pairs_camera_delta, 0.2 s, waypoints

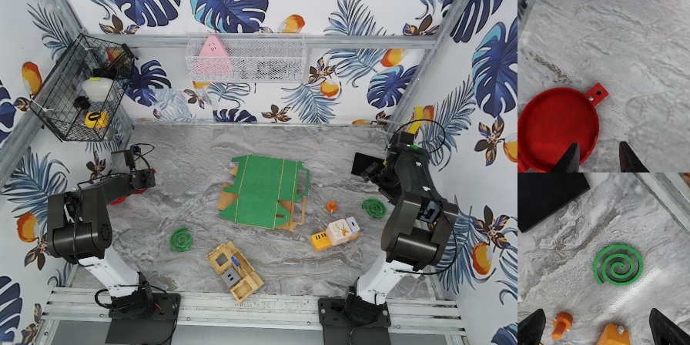R 400 59 909, 9 41 91, 64 67 -37, 92. L -416 17 1011, -8 -8 99, 99 -13 7, 36. Camera 903, -1 -56 -83

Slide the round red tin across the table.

R: position x=+15 y=+40 z=+39 rotation rx=-10.5 ry=-3.7 rz=+4.0 | L: position x=+1 y=+0 z=+1 rotation rx=-0.2 ry=+0.1 rz=+0.0 grip=-1
